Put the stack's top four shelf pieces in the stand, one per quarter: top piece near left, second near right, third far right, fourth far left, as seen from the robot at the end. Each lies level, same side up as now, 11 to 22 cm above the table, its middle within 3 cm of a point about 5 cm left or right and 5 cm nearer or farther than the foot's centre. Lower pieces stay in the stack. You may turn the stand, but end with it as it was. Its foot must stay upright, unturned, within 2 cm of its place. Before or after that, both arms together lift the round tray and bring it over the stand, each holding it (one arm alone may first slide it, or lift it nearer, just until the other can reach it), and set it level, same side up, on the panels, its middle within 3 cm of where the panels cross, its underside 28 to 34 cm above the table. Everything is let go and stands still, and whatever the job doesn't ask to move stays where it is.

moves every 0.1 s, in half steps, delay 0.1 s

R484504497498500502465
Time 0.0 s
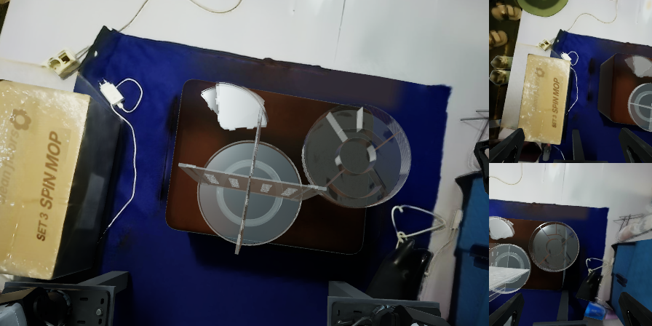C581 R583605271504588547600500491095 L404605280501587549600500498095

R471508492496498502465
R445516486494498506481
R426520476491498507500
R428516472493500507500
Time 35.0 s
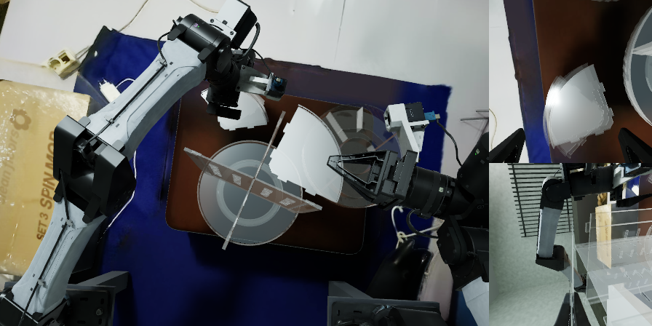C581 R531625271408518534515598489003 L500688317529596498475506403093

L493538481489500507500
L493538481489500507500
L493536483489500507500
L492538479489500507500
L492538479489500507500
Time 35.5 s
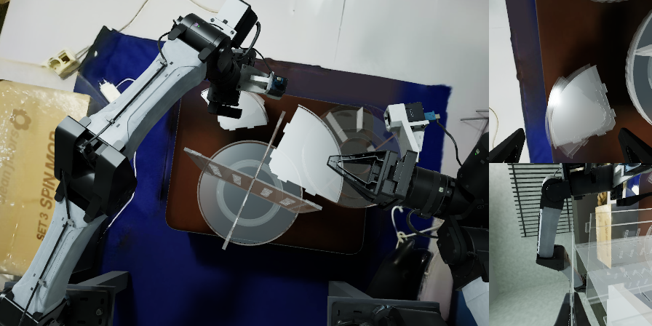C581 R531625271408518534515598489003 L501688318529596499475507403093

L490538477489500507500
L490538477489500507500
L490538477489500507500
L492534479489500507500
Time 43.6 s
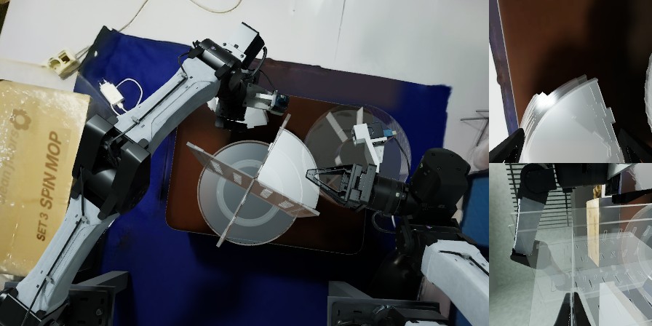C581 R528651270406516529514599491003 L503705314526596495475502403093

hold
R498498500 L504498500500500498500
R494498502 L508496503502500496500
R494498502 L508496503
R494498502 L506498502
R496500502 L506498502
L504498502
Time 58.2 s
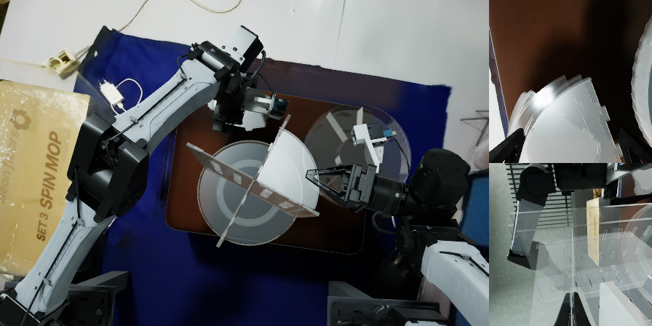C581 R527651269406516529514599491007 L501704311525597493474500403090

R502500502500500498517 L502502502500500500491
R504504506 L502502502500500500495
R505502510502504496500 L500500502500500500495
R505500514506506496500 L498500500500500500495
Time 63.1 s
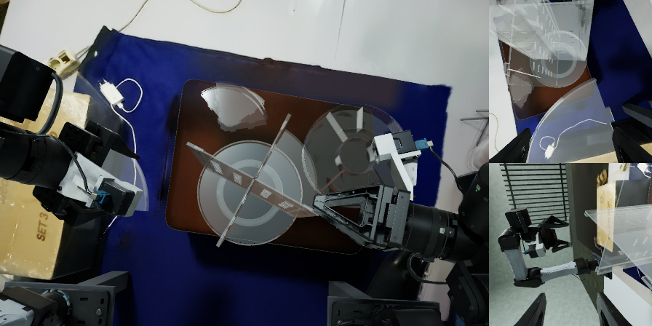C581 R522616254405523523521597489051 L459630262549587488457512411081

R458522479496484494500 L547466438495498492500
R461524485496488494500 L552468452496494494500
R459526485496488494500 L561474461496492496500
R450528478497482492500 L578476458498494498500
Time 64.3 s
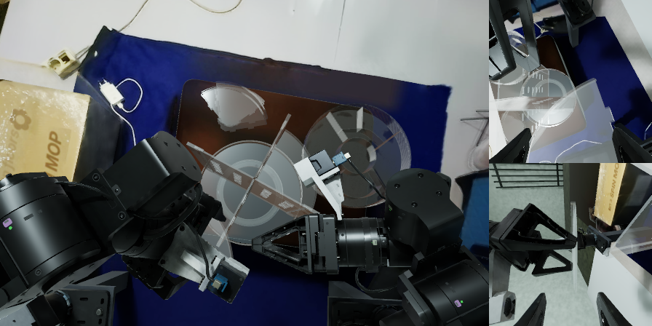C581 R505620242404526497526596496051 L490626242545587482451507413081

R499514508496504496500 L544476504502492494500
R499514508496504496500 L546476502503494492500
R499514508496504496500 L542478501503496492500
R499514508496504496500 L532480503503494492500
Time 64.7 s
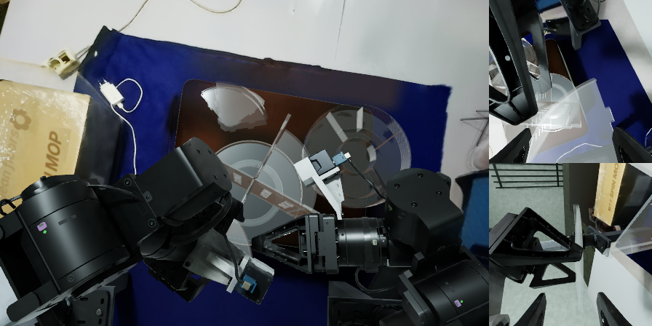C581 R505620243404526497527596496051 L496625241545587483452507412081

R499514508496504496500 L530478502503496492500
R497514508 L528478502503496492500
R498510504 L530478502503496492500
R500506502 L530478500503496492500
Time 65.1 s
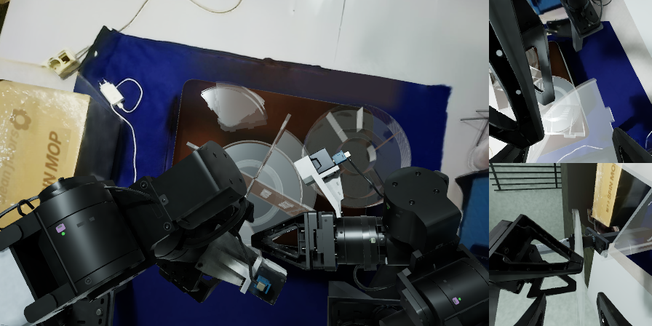C581 R505621243404528498528596495051 L499625241545588483453507412081

L530478500503496492500
L524478502503496492500
L518478503503496492500
L514478505503496492500
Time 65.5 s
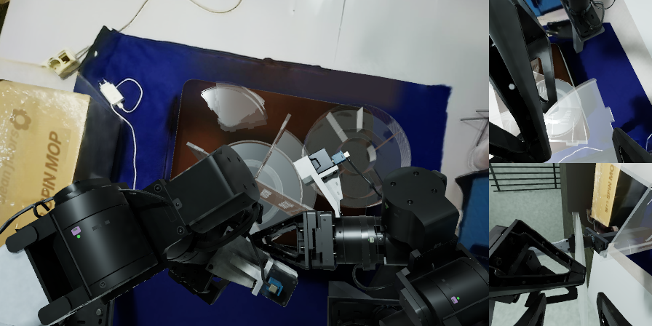C581 R505621243404528498528596494051 L501625241545588483453507412081

L512478503503498492500
L512482503503498492500
L508488501
L508488501
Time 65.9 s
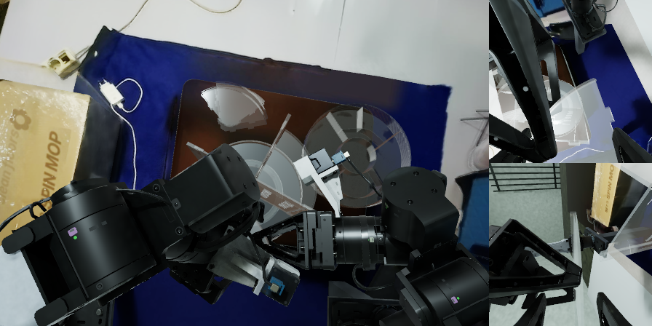C581 R505621243404528498528596494051 L502624241547587484454508412081

L506488500
L506488498
L506488498
L506488500
L506488500
L506488500
L506488500
L506488500
L506488500
L504490498
L502492498
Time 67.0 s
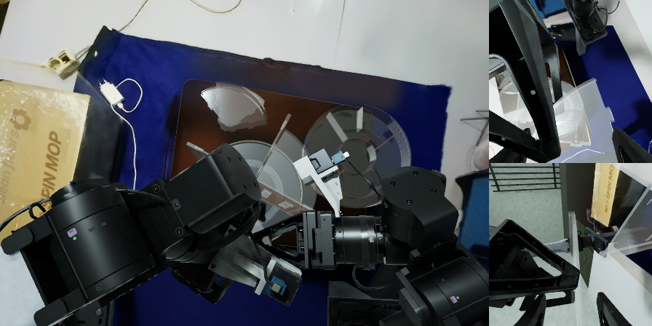C581 R505621243404528498528596494051 L502624241548587484455509411081

L500494498
L500494500
L498494500
L498494500
L498496500
L498496500
L498496500
R498500500500500500460 L498496500
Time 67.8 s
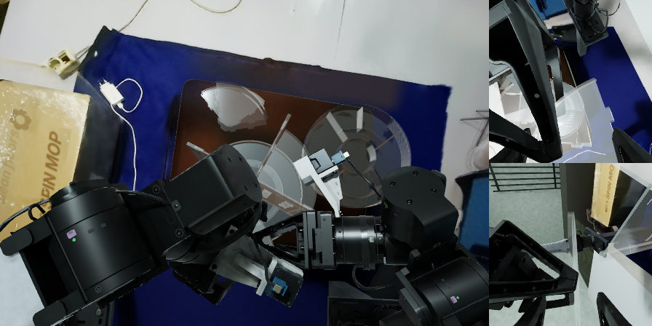C581 R505621243404528498528596494051 L503623241548586485455510411081

R498500500500500500460 L498496500
R500500500500500500469 L498496498
R500498500500500500489 L498496498
R498492500
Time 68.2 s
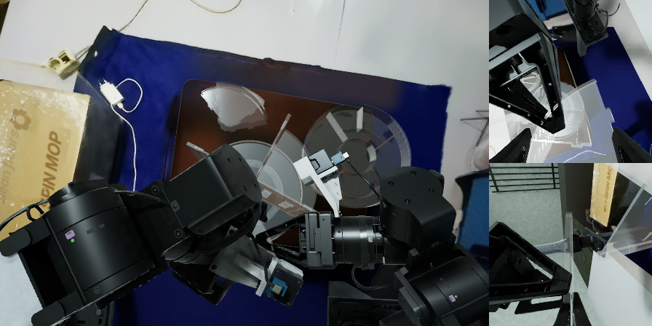C581 R505622243404529498529595494004 L503623241548586485455510411080

R498492500
R500494500
R500492500 L498498500500500500514
R500492500 L498498500500500500514
R498492500 L498498500500500500509
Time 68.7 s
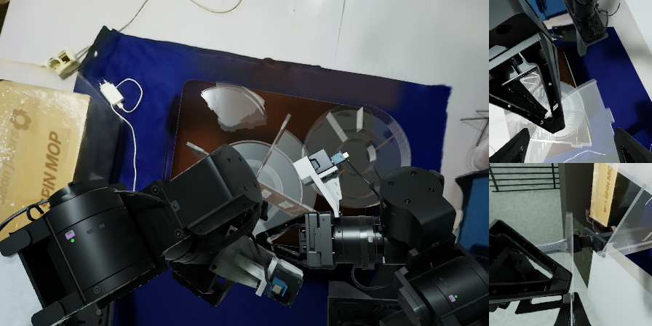C581 R505622243404529498529596494004 L503623241548586485455510411089

R498492500
R500492500
R500492500
R500492500 L490482501
R498492500 L482468505
R498492500 L475464506500496500470
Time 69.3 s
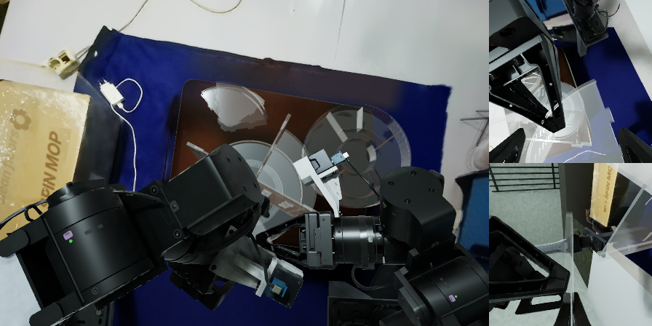C581 R505622243404529498529596494004 L503622241549586485455510411093

R500492500 L469470508498490502470
R511492513502504502498 L471492510494474506485
R522492524502508504498 L479504510492460505500
R541492543502516506498 L485514513492454503500
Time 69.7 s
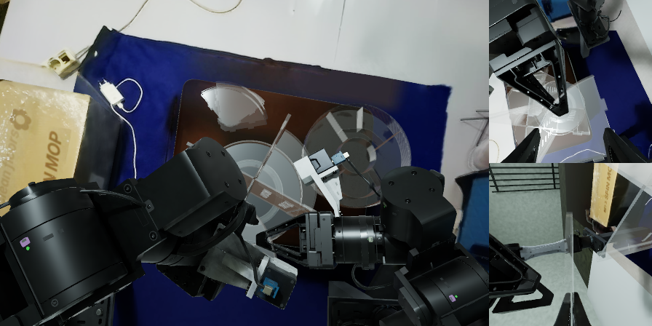C581 R506622244404529500529596494004 L501617242551585488460511409064

R552494552503518508498 L489524515492452503500
R550496546503516508498 L495524518494456504500
R551500544503514510498 L501522518496460502500
R553504542503514510498 L503520516496460502500
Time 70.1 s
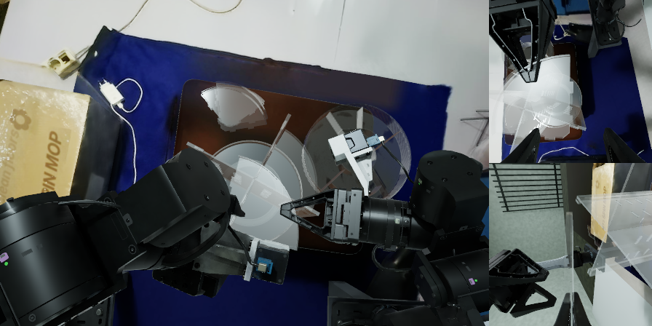C581 R515622254405527514526596491004 L499618244552586496481507402064

R558508549503516510498 L501522516496460502500
R539502533505510508498 L501516512498470500500
R537500533507510509498 L499518514498466500500
R541500539507512511498 L499518516498462500500
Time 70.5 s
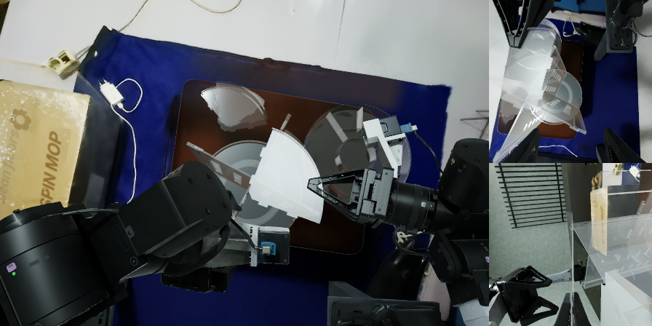C581 R524625263406524525522597488003 L499620245551586503497505400064

R543500540507512511498 L499520514498464502500
R537500535505510508498 L499522516496456502500
R526494524505506508498 L498524520496450500500
R513492513504502506498 L496526522496444500500
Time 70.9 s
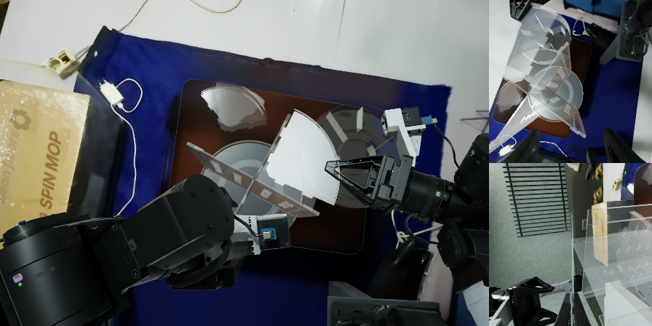C581 R531626270408521534518598488003 L499621246550586510514503401064

R506492504 L494526524496442500500
R498492498500496504498 L496534526496442500500
R498494496500496504498 L494546526496442500500
R498494496500496504498 L494568522498454500500
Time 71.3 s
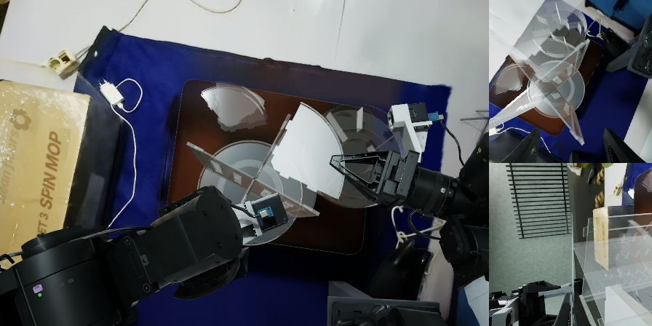C581 R532626271409520536517598489003 L499625248546587519538500408064

R498492496 L497582518502466500500
R498492496 L499580514504480498500
R498492496 L503568514506488496500
R498492496 L507536515507492493468
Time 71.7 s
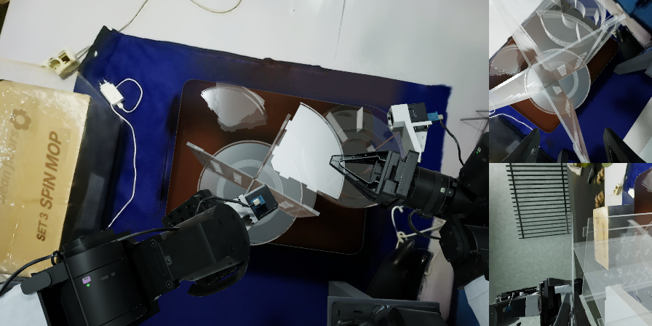C581 R532626271409520535517598489003 L497638249540589523552499414064

R498492496 L507514513507496493468
R500494496 L501500514506502494483
R500494498 L489500513504508498500
L479506514502516502500
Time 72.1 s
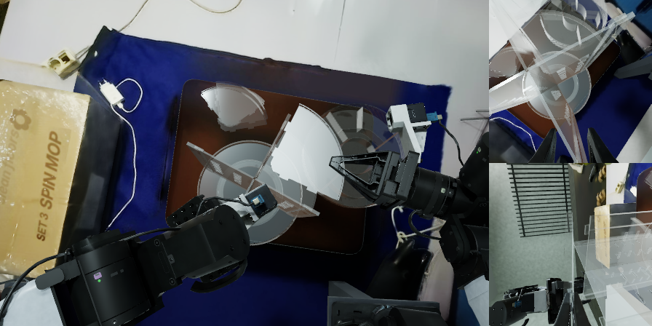C581 R532626271408519534516598490003 L498640250543587525552499415032

L470512520502524504500
L464516523502534506500
L460516523499542508500
L458518529499552510495
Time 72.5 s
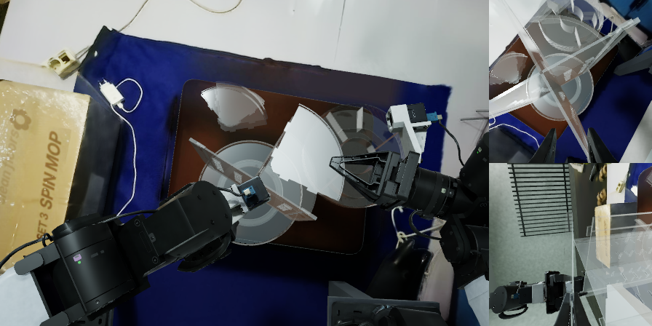C581 R532626270408518534516598490003 L495639254546586521544499410032

L455518531499558512495
L465516533499564512492
L475516536499568512495
L485518533497570512493
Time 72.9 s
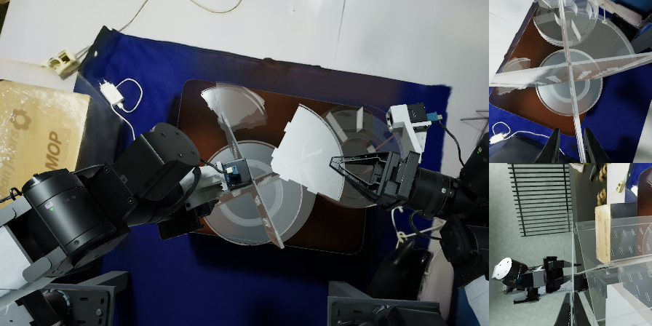C581 R532626270408518534516598490003 L489639262547588511523501403024

L488520529495568512495
L492518523495562510492
L492518519495558510495
L493518511493550507494
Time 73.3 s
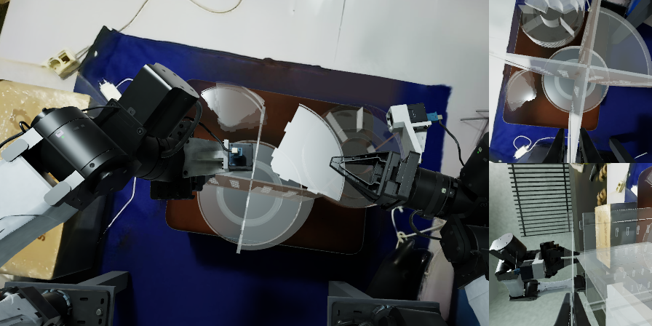C581 R532626271408518534516598490003 L489639270545589500495502400015

L495518508491544507500
L494520502489536507500
L492522497489530509500
L492522495489522507500
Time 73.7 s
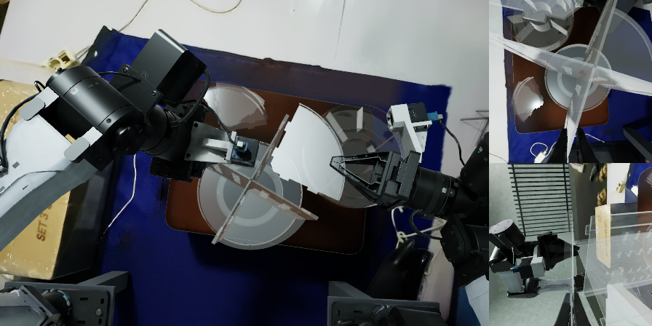C581 R532625271408518534516598490003 L490639274542590493476504403011

L491520493489516507500
L491520491490510505500
L491520491490506505500
L491520491488504503500
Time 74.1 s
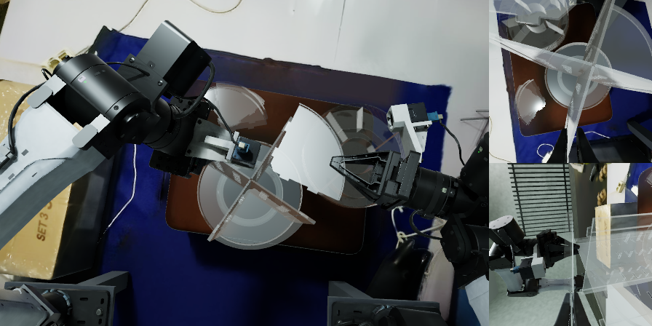C581 R532625271408518534516598490003 L490639275541591491469504405011

L493520491488504503500
L493520491488502503540
L493520491490502505540
L493520491490502505525
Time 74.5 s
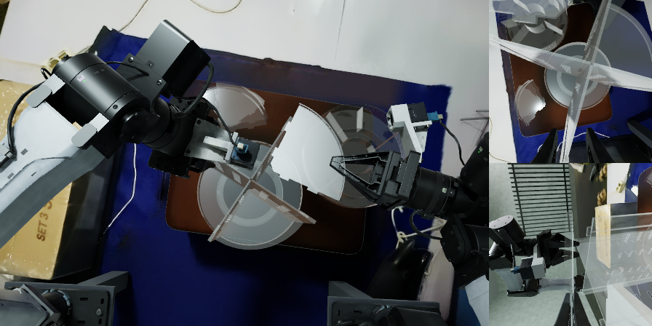C581 R532625271408518534516598490003 L490639275541591490468504405040

L493520491490502505500
L493520493490502505500
L494520494490502503500
L494520494490502503500
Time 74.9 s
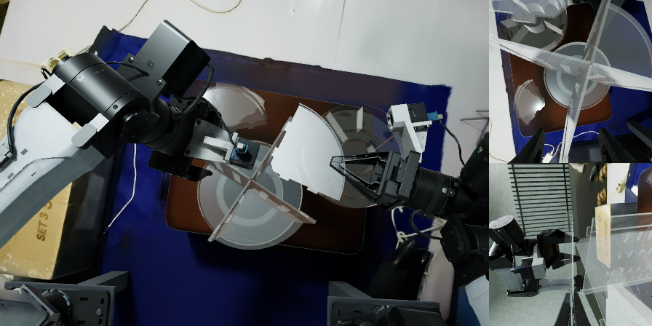C581 R532625271408518534516598490003 L490639275541591490468504405054

L494520494490502503500
L471520506490502503540
L448518518490502503540
L425516530490502505520
L417514532490504505500
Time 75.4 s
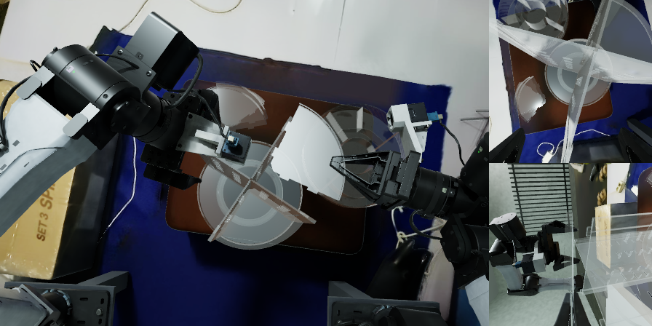C581 R532625271408518534515598490003 L485639278541591490469503405093

L420512526490506503500
L431514535492506503500
L440518543494506504500
L461520533494506504500
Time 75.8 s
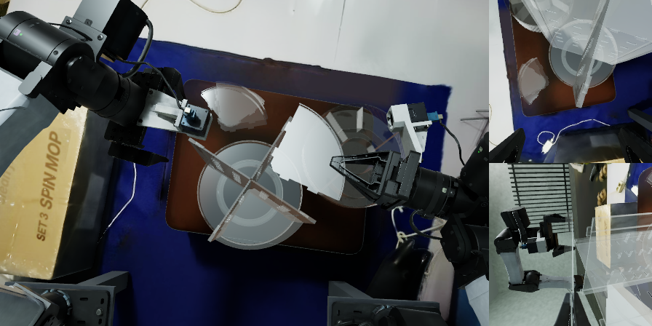C581 R532625271408518534515598490003 L473639286540591490471503404093

L479532538494504506500
L492538546493500509500
L498540550495498510500
L495548558495496514500
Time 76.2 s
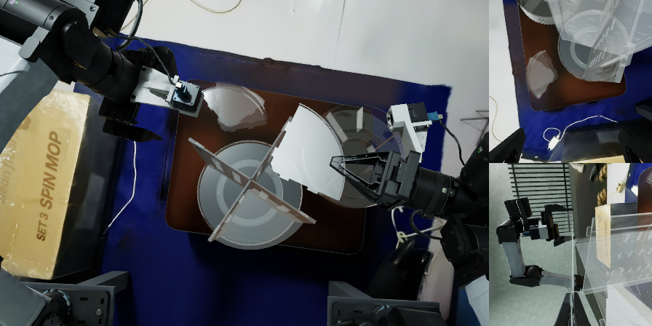C581 R532625271408518534515598490003 L471642295539591491470504405093

L495550562497494516500
L500550572499492516500
L495544544495492514500
L495550538493490515500
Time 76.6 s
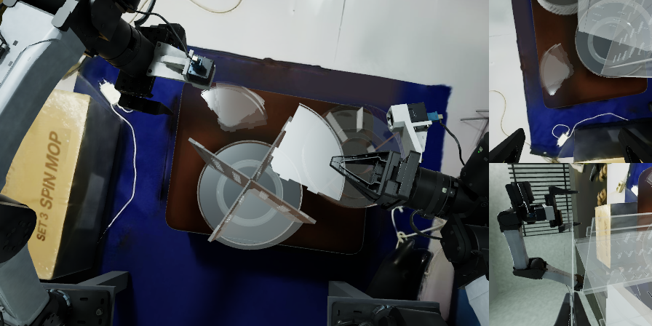C581 R532625271408518534515598490003 L474647308537593495471506404093

L499558538493490515500
L508564553495490516500
L519582540493490515500
L526592522491492515500
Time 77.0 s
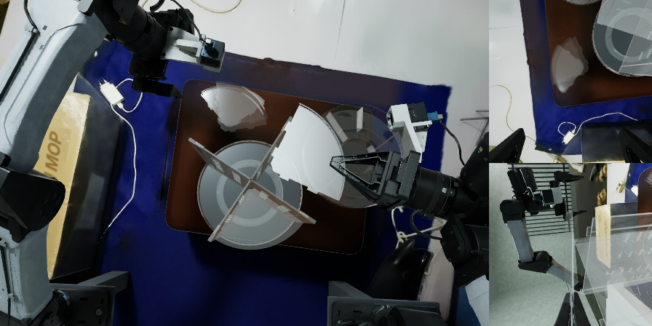C581 R532625271408518534515598490003 L476653317534594499475508404093

L529590508489492515500
L544586500493496511500
L549586494495496508500
L547592486495496508500
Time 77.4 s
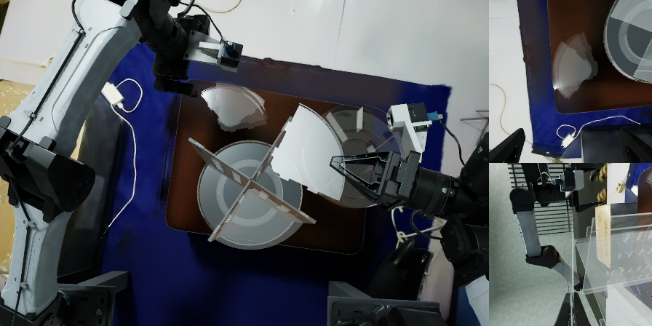C581 R532625271408518534515598490003 L481664320530595497477505403093

L531576490495496508500
L533578493496496506500
L537586491496496506500
L539598487493496507500
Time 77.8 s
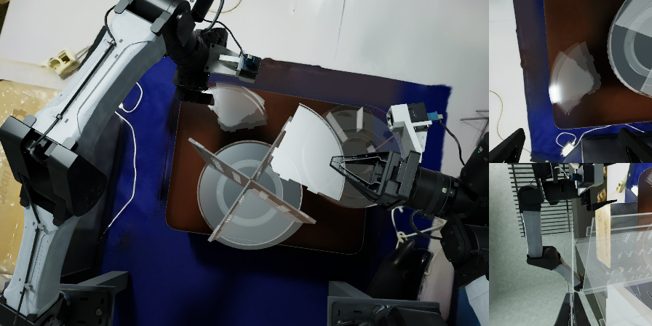C581 R532625271408518534515598490003 L488671319530595498477505403093

L531590482491496509500
L528584482491496509500
L521570488493496507500
L521560492496496506500
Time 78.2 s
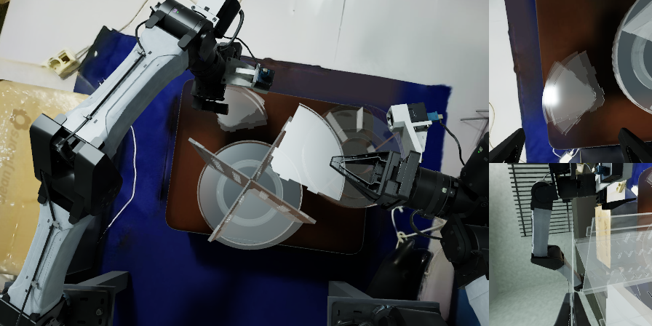C581 R532625271408518534515598490003 L494682317528596496477502403093

L521554494498496506500
L517548491498498506500
L513544491498498506500
L507536493498498506500
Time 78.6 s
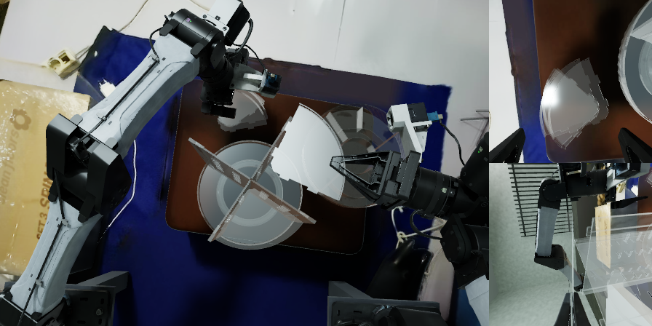C581 R532625271408518534515598490003 L498686316528596496477502403093

L504536494498498506500
L505538492498498506500
L509542491496498506500
L509544489496498506500
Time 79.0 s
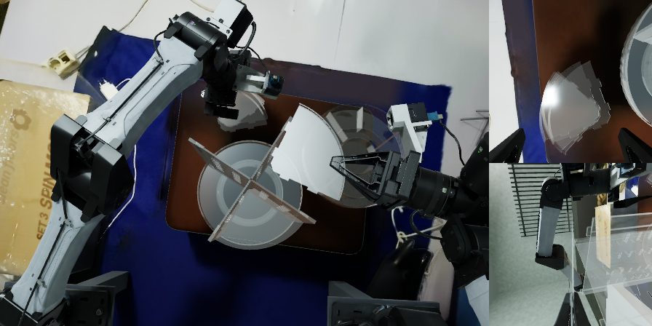C581 R532625271408518534515598490003 L499688317528596496478503403093

L505542488496498506500
L501536488495498508500
L497532490495498508500
L495532488495498508500
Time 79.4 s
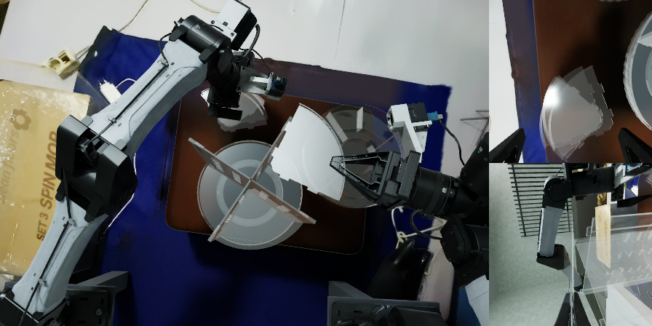C581 R532625271408518534515598490003 L500689317529596497478503403093

L495532488495500508500
L495530488493500507500
L495532486493500507500
L495530488493500507500
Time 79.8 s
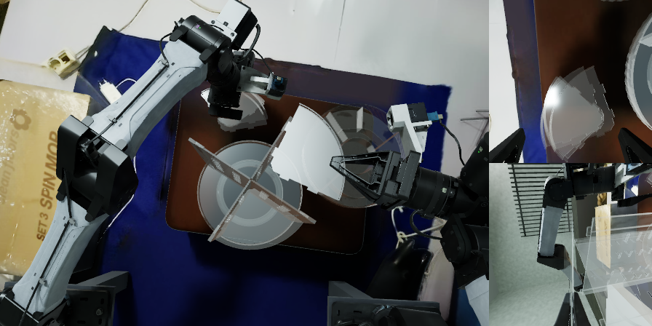C581 R532625271408518534515598490003 L501689317529596497478504403093

L493532483493500507500
L493530483493500507500
L491530483493500507500
L491532483493500507500
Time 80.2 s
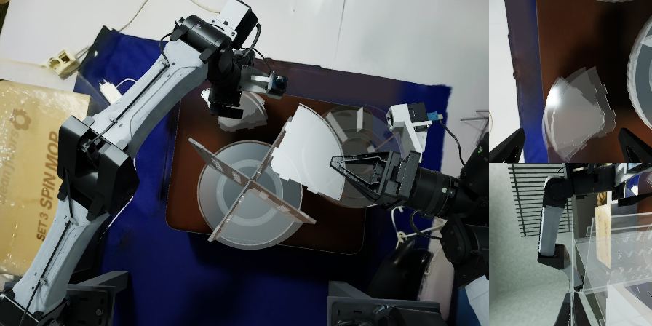C581 R532625271408518534515598490003 L501690317529596498478504403093

L491532483493500507500
L491532481493500507500
L491530483493500507500
L491528483493500507500
L493524485493500507500
L493524485493500507500
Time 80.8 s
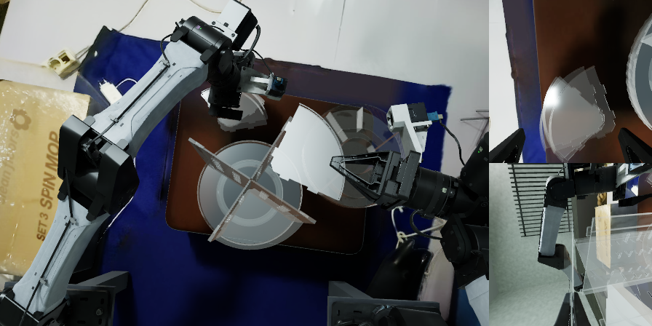C581 R532625271408518534515598490003 L501690317529596497478503403093

L495524486496500506500
L493526485493500507500
L493528483493500507500
L493526485493500507500
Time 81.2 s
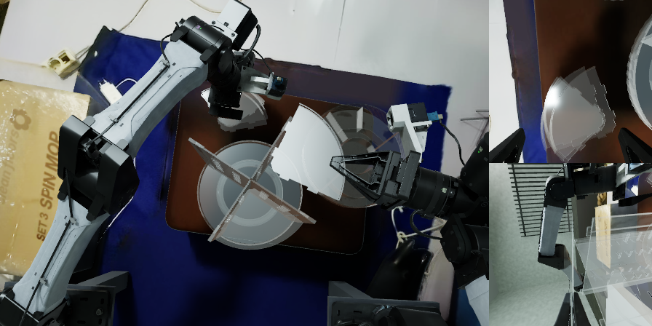C581 R532625271408518534515598490003 L501690317529596497478504403093

L493526485493500507500
L493526485493500507500
L493528483493500507500
L491530483493500507500
L491530483493500507500
